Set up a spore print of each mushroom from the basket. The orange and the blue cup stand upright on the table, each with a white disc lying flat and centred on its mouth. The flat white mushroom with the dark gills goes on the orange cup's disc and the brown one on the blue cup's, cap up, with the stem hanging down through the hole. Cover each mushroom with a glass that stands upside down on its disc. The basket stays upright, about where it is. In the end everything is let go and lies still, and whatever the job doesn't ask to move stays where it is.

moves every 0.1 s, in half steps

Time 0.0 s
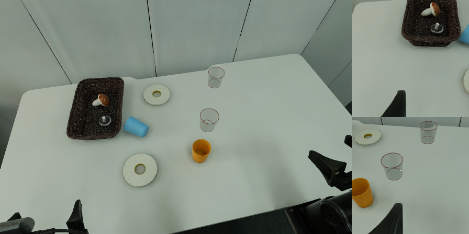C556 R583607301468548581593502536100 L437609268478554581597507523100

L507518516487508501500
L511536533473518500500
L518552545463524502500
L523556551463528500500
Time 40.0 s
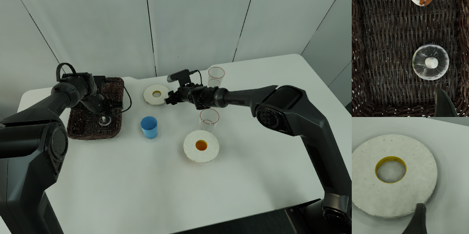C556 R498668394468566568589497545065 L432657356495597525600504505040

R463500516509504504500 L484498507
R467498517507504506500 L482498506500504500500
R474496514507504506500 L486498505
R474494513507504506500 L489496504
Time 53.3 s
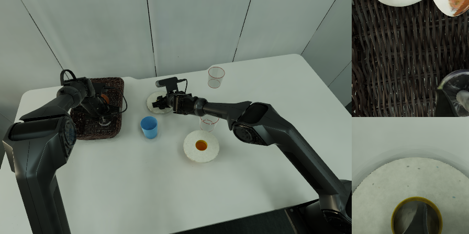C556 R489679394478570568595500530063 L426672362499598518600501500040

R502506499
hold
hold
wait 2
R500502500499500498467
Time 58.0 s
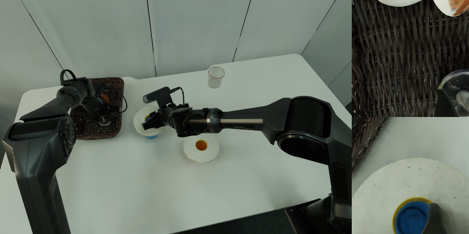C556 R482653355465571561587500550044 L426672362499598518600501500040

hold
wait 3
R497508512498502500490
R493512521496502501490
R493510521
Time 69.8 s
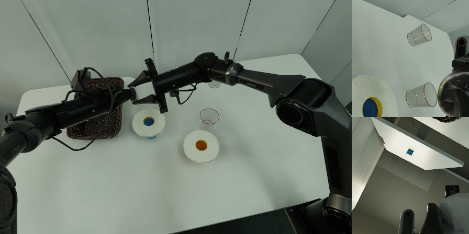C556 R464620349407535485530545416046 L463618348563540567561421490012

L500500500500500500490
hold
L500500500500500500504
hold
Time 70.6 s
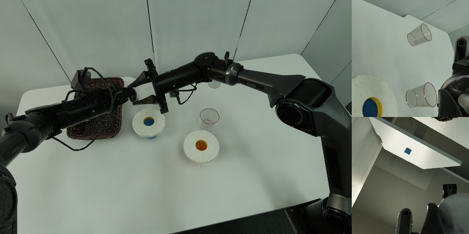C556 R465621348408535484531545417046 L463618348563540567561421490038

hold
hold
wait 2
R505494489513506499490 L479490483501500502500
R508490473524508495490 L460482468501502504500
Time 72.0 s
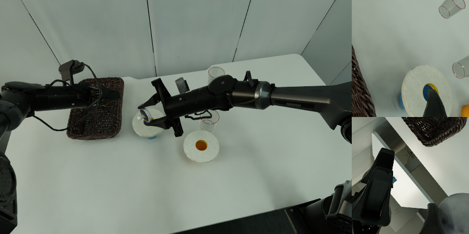C556 R476623332415552509539574446046 L449623350558563553581449471062

R552530471544500477490 L473542529498526543523
R555532476545500476490 L470542530498526543500
R554534480543500475490 L470542530500526543500
R556536482543498473490 L468542530499526541500
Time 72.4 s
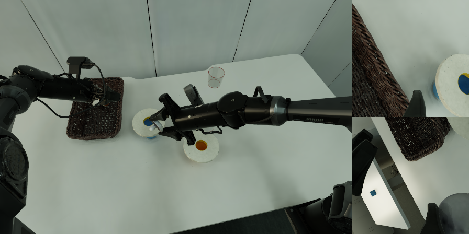C556 R484628327422559521550579465046 L445629355549575545586469459075

R557538485544496471490 L468542532499526541500
R558538487542496471490 L468540532500526543500
R558536491542494469490 L470540532500526543500
R557536495542492469490 L470540532500526543500
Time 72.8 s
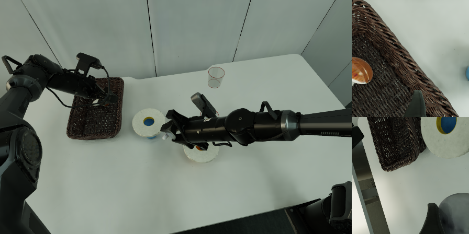C556 R493634324430565531563576483046 L440635361536585538583489446075

R556534497540492468490 L468540534500526543500
R556532499541492466490 L468540534500526543500
R556530499539492466490 L468538534500526543500
R555530501539492466490 L468538534500526543500
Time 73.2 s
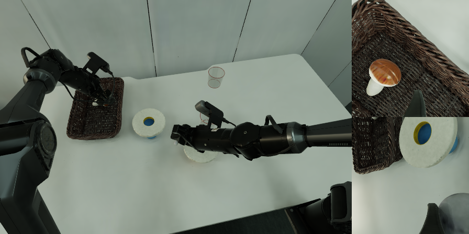C556 R500639323440568541575566501046 L435641366521592534575507434075

R553528502537490465490 L466536533500526543500
R552526504537490465490 L466536533502526544500
R550522506537490464490 L465536535502526544500
R550520506537490464490 L467534537502526544500
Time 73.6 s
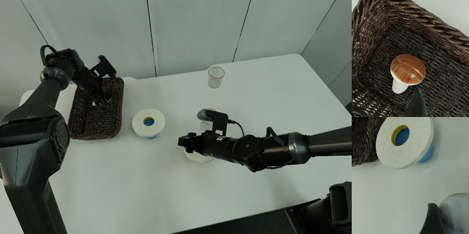C556 R507644323449570551585549518046 L431647371505595531560521423075

R548520507535490463490 L468530540503524540500
R548520507533490463490 L471524536504522536500
R536516506525494473490 L478514526505514524500
R534516506522494474490 L482512523505512522500
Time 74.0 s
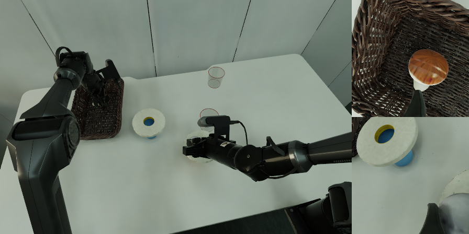C556 R513645324457569559590532529046 L427652375492595530547530417075

R531516507520494474490 L484510523506512520500
R527514506520494476490 L487508522504510517500
R525512506518494477490 L487506520505510515500
R526512504517496479490 L488506518505508514500
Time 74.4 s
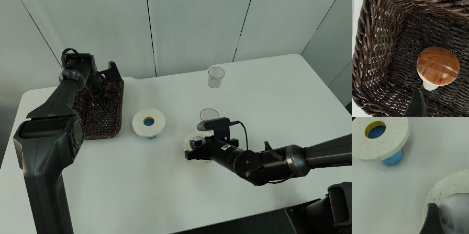C556 R515647324462567563592520535046 L426654377486594531540534415075

R526512504518496477490 L488506518505508514500
R525512506518496477490 L490506518505508514500
R527510506518494477490 L490506518503508513500
R527510506518494475490 L490504518504508511500
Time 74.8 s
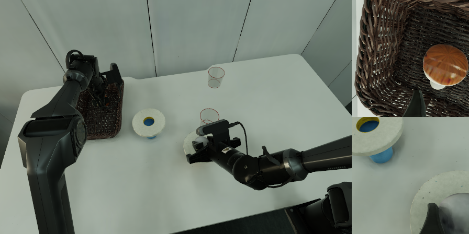C556 R517648325466566567592508539046 L424655379482593532534537414075

R521508505515496481490 L492502515504506509500
R516506504509498488490 L496500509503504505500
R514504503506500493490 L498498510503504503500
R514504501503502495490 L498498508
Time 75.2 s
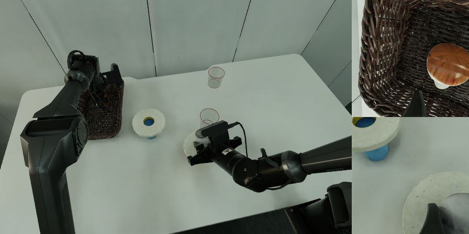C556 R518648325468565569591503541046 L424655379480593532532537413075

R514504501503502495490 L498498508
R512504503503500495490 L499500506
R510504502 L497500505
R506502501 L497500503
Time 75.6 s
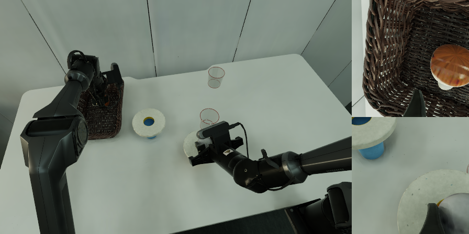C556 R519648325469565570592501540046 L424655380480592534531539413075

hold
hold
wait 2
R496506509 L495524503501502502500
R491512521502502500490 L492544508503504503500
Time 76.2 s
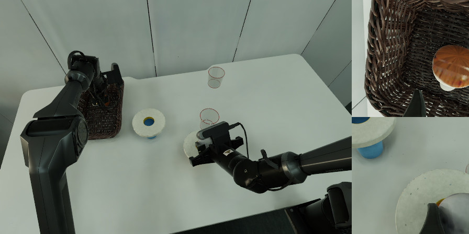C556 R520649325469565570591499541046 L424656381480591535530540413075

R489518522 L491554510501506502500
R487520522 L493554511
R488516516 L493544511
R489514510499502506490 L491534512502502500500
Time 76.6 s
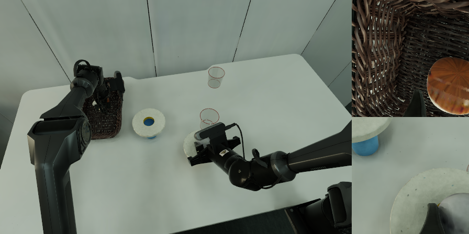C556 R519653327470565570591497541046 L423666382481592535527539412075

R490508506499502506490 L493516513
R493506504 L493508513
R495506505 L495506513
R497504505 L495504511
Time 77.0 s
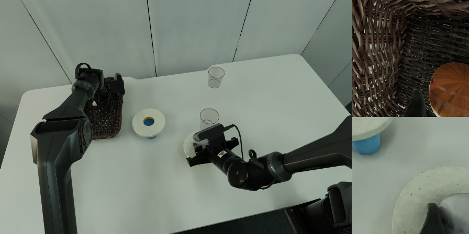C556 R518655327469564570591498542046 L422669383481591536526540412075

R497504505 L496504509
R499506506 L496504507
R499508506 L496504509
R499508506 L496504509
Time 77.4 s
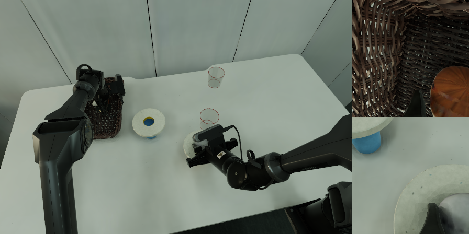C556 R518656327469565570591498542046 L422670384481591536526540412075

R501508504 L494504509
R501508506 L494504509
R503506507 L496502509
R503502505 L498498508
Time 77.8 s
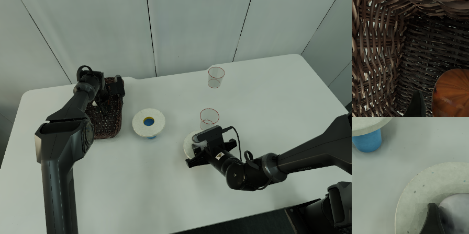C556 R517657327469564570591499542046 L422672384480591536526540412075

R505500505 L499494506
R503500505 L499492504
R505500505 L499494504
R503500505 L499494504
R503500505 L499494504
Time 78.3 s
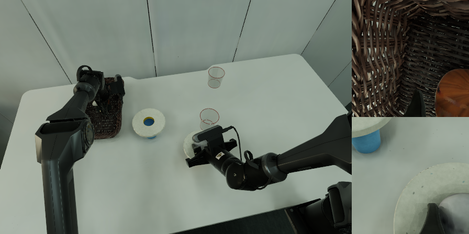C556 R518657328469564570591499541046 L421672385480591537526541413075

hold
hold
hold
L501502496
L501502496
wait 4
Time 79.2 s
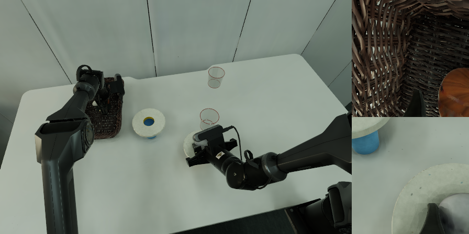C556 R518657328469564570591499540046 L421671385480591537526541413075

hold
hold
hold
hold
hold
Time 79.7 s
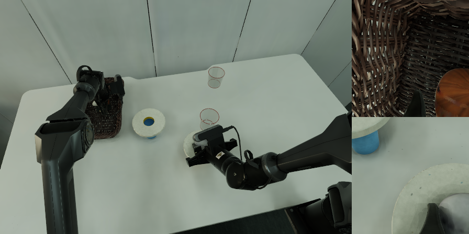C556 R518657328469564570591499540046 L421672385480591536526541413075

R500500500500500500531 L500498502500500500468
R500500500500500500531 L500498502500500500468
R500500500500500500521 L500498502500500500481
L500498502500500500491
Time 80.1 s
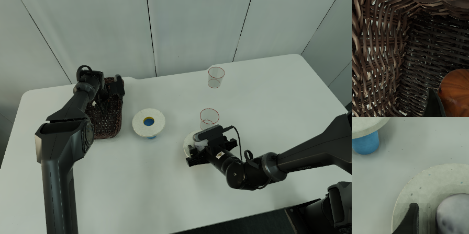C556 R518657328469564570591499540075 L421672385480591536526541412054

L500498502500500500491
L500498502500500500491
hold
R500480500 L505482497
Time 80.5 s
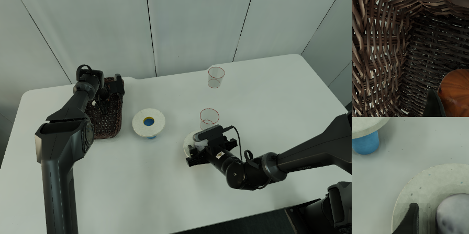C556 R518657328470564570592499540075 L421671385480591536526541413054

R498460500 L508466494
R496444501 L513440489504498499490
R491436504498496500500 L513422487507494497490
R477442511496488501500 L523422489518486494490
